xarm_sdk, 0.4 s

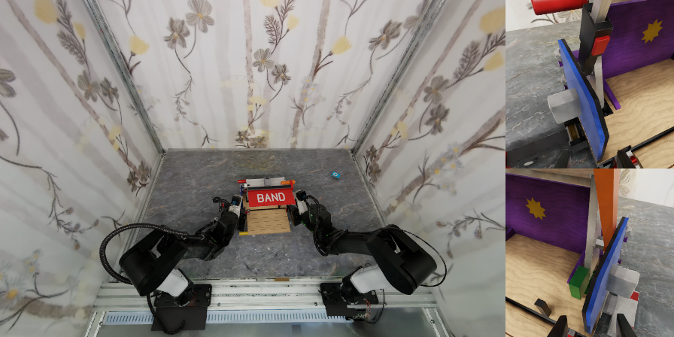R 330 -124 96, 83 42 -38, 46 -89 1, 36. L 312 105 88, 87 -30 -40, -33 -94 -1, 35. Camera -127 63 893, 64 -2 -77, -1 -100 1
right.set_servo_cartesian([330.1, -124.3, 95.8, 178.2, -67.9, 28.9])
right.set_gripper_position(323)
left.set_servo_cartesian([311.9, 104.7, 88.4, -178.9, -66.6, -20.5])
left.set_gripper_position(311)

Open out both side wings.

right.set_servo_cartesian([340.5, -118.0, 89.0, 178.0, -67.9, 29.1])
right.set_gripper_position(319)
left.set_servo_cartesian([325.6, 97.7, 91.1, -180.5, -68.0, -19.6])
left.set_gripper_position(294)
